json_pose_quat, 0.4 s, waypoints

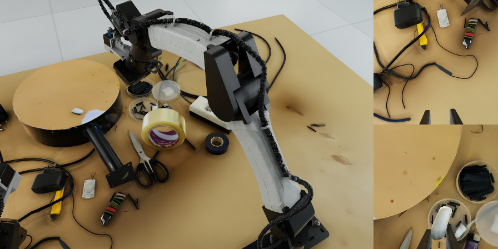R 543 -175 134, 45 17 -88, 36 -93 0, 15. L 199 157 185, 41 -29 -86, -57 -82 1, 20. Camera -115 3 691, 58 -32 -75, -48 -88 1
{"right": {"position": [0.543, -0.175, 0.134], "rotation": [0.044, -0.953, -0.176, -0.244], "gripper": 0.015}, "left": {"position": [0.199, 0.157, 0.185], "rotation": [0.082, 0.921, -0.289, 0.250], "gripper": 0.020}}

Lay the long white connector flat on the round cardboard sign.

{"right": {"position": [0.534, -0.074, 0.113], "rotation": [0.038, -0.959, -0.165, -0.226], "gripper": 0.008}, "left": {"rotation": [0.081, 0.921, -0.289, 0.250], "gripper": 0.021}}
